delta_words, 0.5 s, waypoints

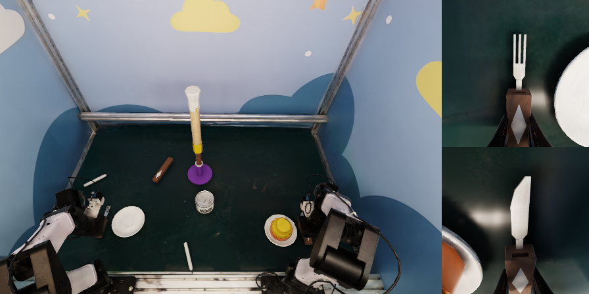R 340 861 296, 0 100 -7, 100 0 0, 24. L -431 861 319, 0 96 27, 100 1 -2, 23. Camera 885, 2 77 64, 100 -2 0

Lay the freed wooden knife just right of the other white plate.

R down 2 near 7 tipnear 2 close 11 L right 1 down 4 near 5 tipnear 1 ccw 1 tipright 1 close 10
